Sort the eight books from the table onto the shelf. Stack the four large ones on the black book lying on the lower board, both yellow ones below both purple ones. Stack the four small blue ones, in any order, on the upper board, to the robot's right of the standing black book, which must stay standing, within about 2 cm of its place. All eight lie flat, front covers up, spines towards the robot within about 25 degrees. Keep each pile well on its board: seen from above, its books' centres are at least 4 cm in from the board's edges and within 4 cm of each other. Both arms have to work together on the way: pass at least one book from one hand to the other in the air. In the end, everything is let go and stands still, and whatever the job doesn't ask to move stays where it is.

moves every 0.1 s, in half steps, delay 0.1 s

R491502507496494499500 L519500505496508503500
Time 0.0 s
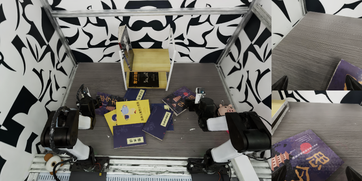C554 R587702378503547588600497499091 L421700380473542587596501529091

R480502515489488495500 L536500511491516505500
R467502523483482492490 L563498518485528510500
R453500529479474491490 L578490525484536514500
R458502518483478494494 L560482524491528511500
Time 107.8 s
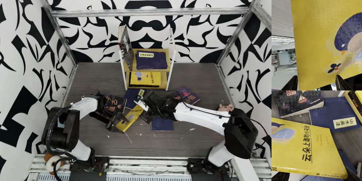C554 R510689350464582545555480581079 L483691326584546473539482590059

R479488509516470496500 L513462520499494478500
R489498506510468486500 L511466519499494480500
R492496515513462480506 L500470502496496484500
R489494524515458478506 L492474487492496487500
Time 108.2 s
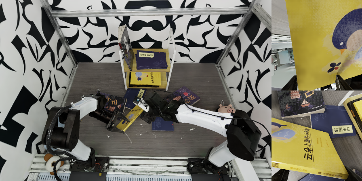C554 R508688351461580545542472586085 L484690326586544473538480590059

R487496526517456475500 L483470480490496489500
R491502523517458473500 L480468472489498491500
R492506517517458473489 L476464471489498491500
R489506512517458473489 L476464469489500493500
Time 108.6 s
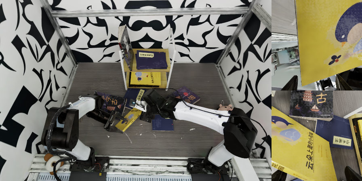C554 R504687351458581541517463591084 L481688325587542475537479591059

R489508508517458475481 L474466471489498495500
R491508505519458475487 L476470475489498495500
R492512501519456477481 L481472478490498497500
R490512497517456477487 L487476482490498497500
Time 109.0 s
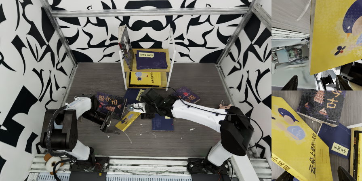C554 R502688351457582538493455589060 L477686323588541476535479591059

R489512495517454479481 L492478485490500497500
R491512495517454479487 L496480486490500497500
R493510493517454479480 L498482488490498497500
R495512491517454479486 L499482490490498497500
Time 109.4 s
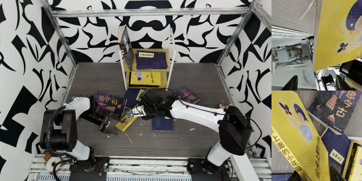C554 R501688349456583534468450581035 L476686322588541475536479591059

R497514490518454481493 L499484492490498497500
R501514490518454481500 L499484492492498497500
R505518489518454481487 L499486496494498497500
R509520489516454482487 L500490498
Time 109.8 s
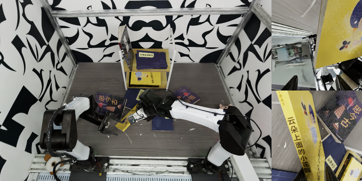C554 R500689347454583531448446566023 L476684321588540474535482592059

R511520492510470484477 L502494500
R514520496503486490483 L502496502
R516520498497498490492 L503498504
R520522495495502491492 L503498504
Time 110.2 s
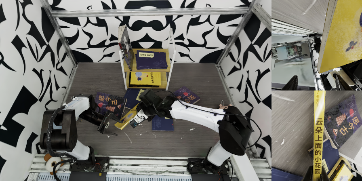C554 R499688346452582530438444555009 L476684321588540474535483592059

R520522495495502491492
R518522496495502493492
R518522496493504493492
R518522496493504493492
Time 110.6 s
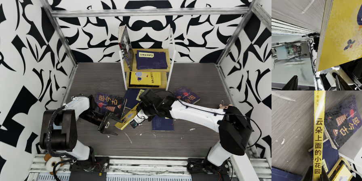C554 R499689346452582530438444555009 L476683321588539474534482592059

R518522496493504493492
R516520496495504493492
R513520494495502493492
R521496489492502489492 L488498514500502502500
R528474482488502486492 L478494529500504502500
R524446487490502487492 L468496545
R517420494495502493492 L464502545496504503500
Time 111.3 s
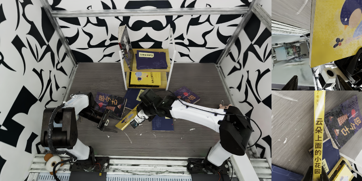C554 R501688345456586527435449557009 L474682327589539476533480592059

R505412503502502500492 L468504531495506505500
R510404529522506513492 L480514505495510509500
R519396552538510523492 L491522481496516515500
R531400560546514526492 L496528470496516517500
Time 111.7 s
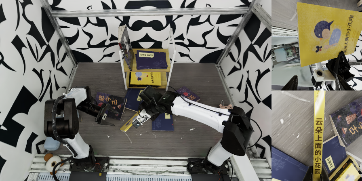C554 R506683343461589525434455559009 L471682333588541476534480592059

R531406562550514523492 L498528468498516516500
R523412561552512523492 L498530470500516518500
R521416562551512521492 L498530470500514518500
R522416570558518524492 L497536466503518522493
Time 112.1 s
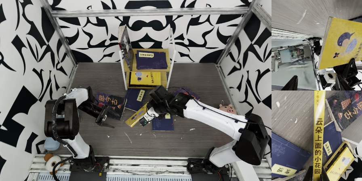C554 R515680346461584538438446557009 L471685330584546471541481589059

R521414578564524527492 L496544460504520528493
R514414583571530531492 L494550458506522531493
R506412584573532534492 L493552461509522533500
R497404583574536538492 L489554467511522535494
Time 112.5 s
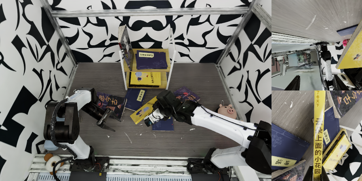C554 R523682351464575555445435552009 L472689325575555464552483584050

R495396579574538542492 L488556471513520535500
R492388572575540546492 L487556476515518534494
R490382562574540550492 L483556480517516534500
R492378556572542555492 L482554486519516536495
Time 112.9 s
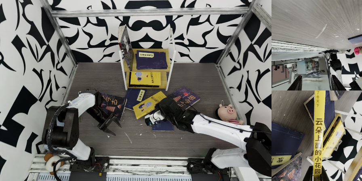C554 R526685355470560574455423544009 L473695321564567461563485576043

R493376553571544559492 L483554490521514535500
R488382548569548561492 L483552494523512535494
R488392542565550564492 L481552497525512533495
R474414532559550564492 L482548502524510531494
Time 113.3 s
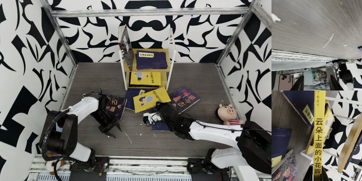C554 R525684358476540589470410532009 L472700318551578463571486569037

R467424527555548563492 L483544506524506529500
R471422524549540560492 L483536508519504524500
R480420519542532553492 L485528508515502518500
R486416516535526550492 L487524508512502514500
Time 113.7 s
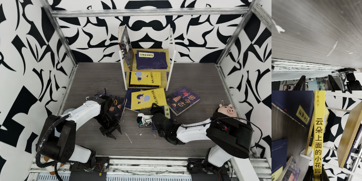C554 R521689359485527595480405523009 L472703318543585468575487565034

R483422510530520544492 L488522504510502513500
R481434509526516539492 L488520502510502511500
R481440509523514535492 L488518502508502511500
R483440508521514533492 L490518501507500509500
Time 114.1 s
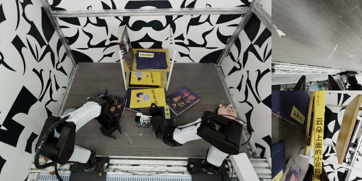C554 R520690359488522597485403520009 L471704318541586470575487564034

R483438508521514533492 L490518501507502509500
R481438509521512533492 L490518499507502509500
R479440509521512533492 L490516501507502509500
R479436511521512531492 L490516501507500509500
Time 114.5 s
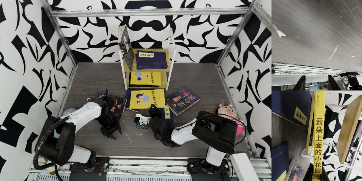C554 R520692358489521597485403520009 L472705318540587470576487563034

R481432511521512533492 L490516503507500507500
R482426513521512533492 L488516502505500507500
R484424514521510533492 L490512503505500505500
R484426514519510534492 L495506505
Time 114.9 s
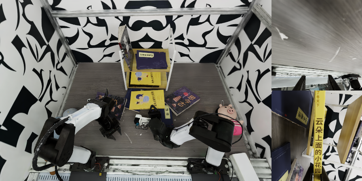C554 R519693358489521597485403519009 L471706318537588472577488563034

R484426512519510532492 L498504502
R485432510516508530492
R491446507513506524492
R497462505511504519492
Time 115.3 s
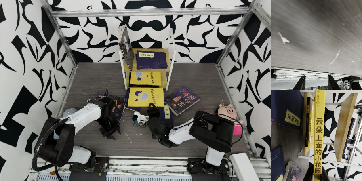C554 R517687359491515598494401515009 L470707318537589473576487563034

R498472502508502515492
R498480502506500511492
R496488501503498506492
R496494501
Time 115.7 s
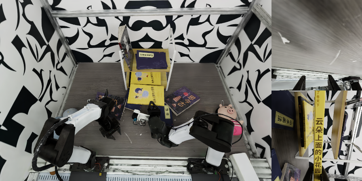C554 R517684360492511599500401511009 L470707318537589473577487563034

hold
hold
hold
R493498519500496498492
R489500540500492498492
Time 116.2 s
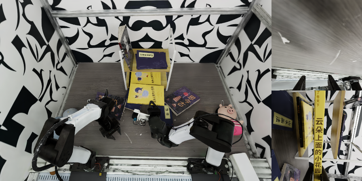C554 R517683360491511599501401511009 L470707318537589473577487563034

R491504568500492498492
R498514587499494494492
R497526577497494490492
R492534576494492489492
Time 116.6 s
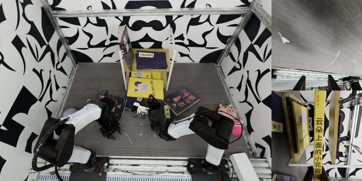C554 R518680372492509599504400509009 L470707318537589473577487563034

R493536578494492489492
R492538572494492489492
R497544577492494487492
R501548581492494487492
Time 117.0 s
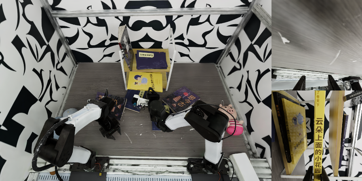C554 R517680385491508599504400508009 L470707318537589473577487563034

R498546575492494487492
R499546577492496487492
R499546579492496489492
R498546573492496489492
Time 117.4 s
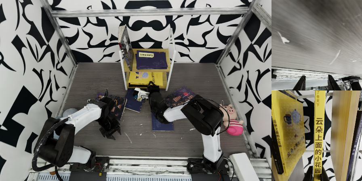C554 R518681397492507599504400508009 L470707318537589473577487563034

R500554575493496491492
R504562572493496491492
R504564558493496491492
R503574538492496489492
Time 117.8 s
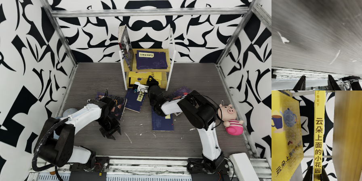C554 R518684408492507599505400507009 L470707318537589473577487563034

R501578522493498491492
R500574514493498493492
R499562510493498493492
R503548506493498493492
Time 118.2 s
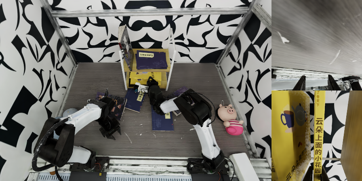C554 R519692410492511599501401511009 L470707318537589473577487563034

R503538506485498494516
R505540503477498493516
R503528508471498496519
R505512509467498498507
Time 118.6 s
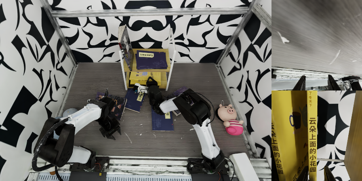C554 R518695411492516598500401516026 L470707318537589473577487563033

R505502507474498500500
R509506507482498499500
R510528501485498496500
R510544497485498492500
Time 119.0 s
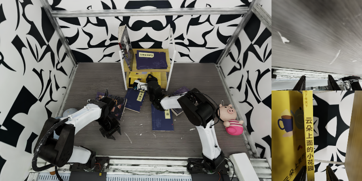C554 R517690412491520597503402521029 L470707318537589473577487563033

R510542497485500492500
R510538497487500494500
R510532499489500493500
R508522499493500495500
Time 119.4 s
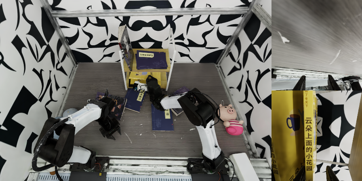C554 R518692412491525596501403525029 L470707318537589473577487563033

R506518499
R502512500
R500510498
R500510500
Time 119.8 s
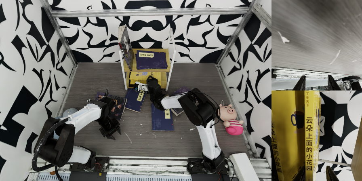C554 R518693412491526596500404526029 L470707318537589473577487563033

R500508498
R500508500
R500508500
R500508498
R500508500
R500508500
R500506500
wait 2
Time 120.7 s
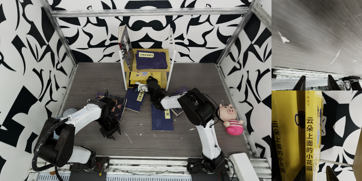C554 R518695412491527596500404527029 L470707318537589473577487563033

hold
R500500500486500502500 L505502505503502504500
R500502502474500502500 L510504511507506505500
R499502496464500503500 L512504516509508507500
R499488492464500505500 L513506524513506508500
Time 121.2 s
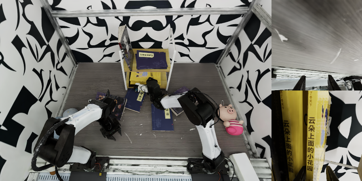C554 R518698412492536593498407536029 L471707317535589472579488560033

R498482474473500506500 L519508536517506510500
R500482458480500505500 L526508545521508509500
R499480436492500503500 L533506552525508509500
R498480415501500504500 L538506553529508508500
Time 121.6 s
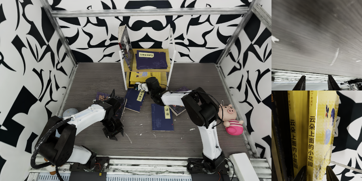C554 R519698409491546588499411546029 L475708318530592475583488554033

R492470402 L540504553529506508500
R491458402505502503500 L540502553529504506500
R496448428507506507500 L533502550525502505500
R510450452502508514500 L539500549527502504500
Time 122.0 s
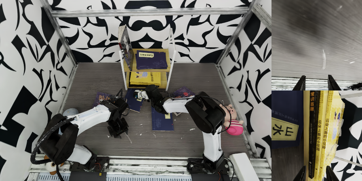C554 R517697393489547588497412547029 L480708321526595482587486548033

R522466467493510521500 L547500548529504504500
R535486463480512527500 L559496550531506502500
R542500452468512535500 L564494552532504500500
R547506443463514537500 L568492551534502499500
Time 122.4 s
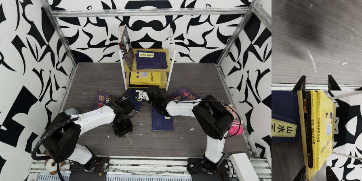C554 R519693389486549586509414550029 L486709323523597489590483541033

R546510437459516540500 L569492549536502497500
R543516429457516540500 L575488546536502495500
R540520426455516541500 L577486546535502493500
R542522422453518539500 L583482543535500491500
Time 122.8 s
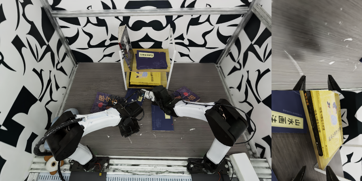C554 R526693382483560578529427562029 L495708324523597499592479534033

R539522420453520537500 L584482541535500489500
R539522416451522537500 L588480538534498485500
R540524412450522535500 L590478536534498483500
R540526408450524533500 L592478538532498483500
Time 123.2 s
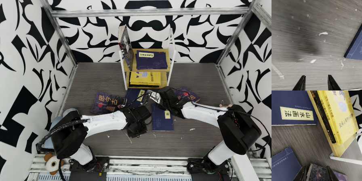C554 R532694373478570568547447570029 L505707324526596509592473527033

R539526406450524531500 L594476539532498481500
R537524404450526531500 L593476542529498480500
R537524404450528529500 L588476540529498480500
R537524402448530529500 L570484553524496483500
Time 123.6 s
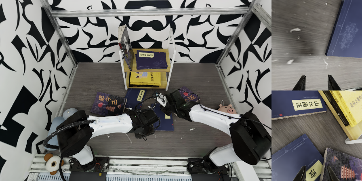C554 R537696363473578556563470572029 L516706324531594517592466521033

R537524400447530528500 L555490565520494485500
R536524398447530526500 L540496573516494488500
R534522396447530526500 L533500578516494488500
R532522397447532524500 L531494564515498490500
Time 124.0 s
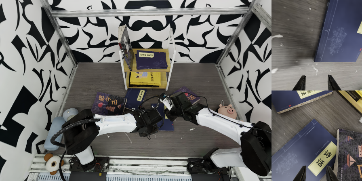C554 R542698352469584544575494566029 L519708329533592520590463522033

R532522397447532524500 L531488548515500490500
R530522397446532522500 L531482536513502490500
R530520397444534520500 L529482532513500490500
R528520399444534518500 L529484532511500490500
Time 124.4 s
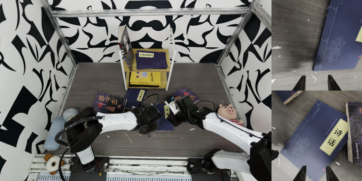C554 R545699341464588531584516552029 L520709331533592521590463521033

R526520399444534518500 L528484530511500490500
R526524412444534516500 L524486527511500492500
R524526424444534516500 L513492518507498495500
R518526455455524512500 L504498512
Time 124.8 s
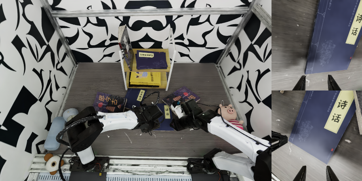C554 R549701332460590519589533532029 L523706335537590524589458519033

R513526474469514506500 L499500506
R508526487478506503500
R503518494484502502500
R502512498490500503500
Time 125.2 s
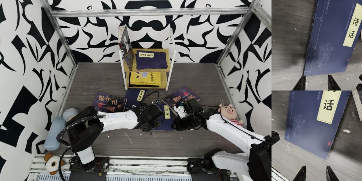C554 R551705332459590512590538522029 L523706336537589526588458519033

R500506502492500503500
R499502504
R499502506
R499498506
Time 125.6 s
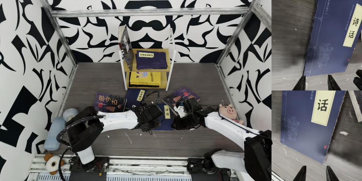C554 R551707333459591510590539519029 L523706336537589526588458519033

R497494505
R496492499
R495490495
R497492492
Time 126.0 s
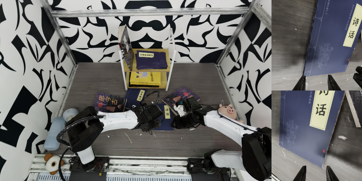C554 R551708335459590511590539520029 L523706336537589526588458519033

R497492492
R497492492
R499494490
R501496490
R503500490
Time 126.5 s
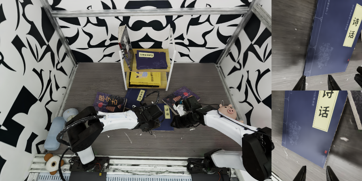C554 R551707335458590510589540521029 L523706336537589526588458519033

R503498494
hold
hold
hold
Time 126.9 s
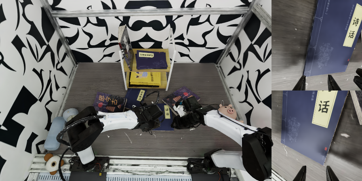C554 R551707334458590508589540520029 L523706336537589526589458519033

hold
hold
hold
hold
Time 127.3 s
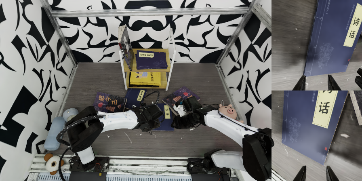C554 R551707334458590509589540520029 L523707335537589526589458519033

R501514504 L498514502
R503528508 L497528506
R503538506 L497538506
R504548501 L495546505
R505548491 L492546499
R507546489495500497500 L494540497500502500500
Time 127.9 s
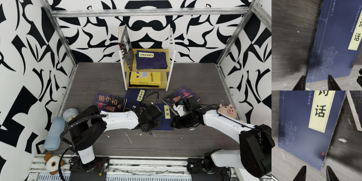C554 R551711335458590510589540520029 L522711336536590526589459520033

R506540483493500495500 L493534495498502502500
R507538479491500491500 L493532493497502505500
R503534477491500491500 L501528490497502505500
R499532478491502493500 L507524489497504505500
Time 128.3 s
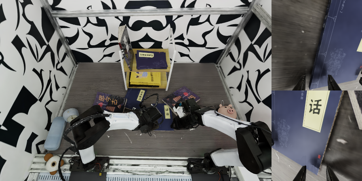C554 R552713335458591508590539520029 L522714336535590525589460521033

R493530479491500495500 L515520490496504503500
R491526481493502495500 L517518492496504501500
R494524483493502495500 L512518488
R496522484494502497500 L510518484494504501500
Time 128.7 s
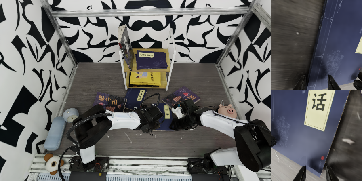C554 R549714333458591506589540521029 L524714337535590525589459520033

R500522486494502497500 L510518484494504499500
R496518488496500499500 L514516484495504497500
R494516489496498501500 L518514483495506495500
R494516489 L518514483495506495500
